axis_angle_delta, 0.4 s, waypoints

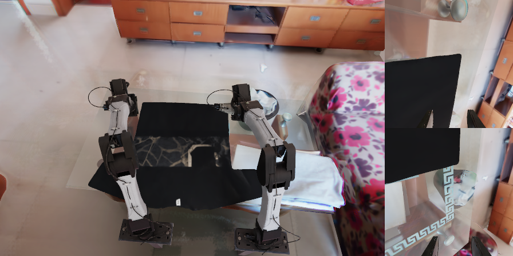R 535 -136 163, 63 -8 -77, 77 -4 64, 36. L 528 369 148, 60 5 -80, 79 15 60, 36. Camera -135 38 975, 56 4 -83, 7 -100 0

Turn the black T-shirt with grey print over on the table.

right position: -9.8 -6.3 9.4; rotation: 0.63 -0.72 0.29 6.3
left position: -9.1 -4.9 10.5; rotation: 0.21 -0.82 -0.53 7.5; gripper: 3.6
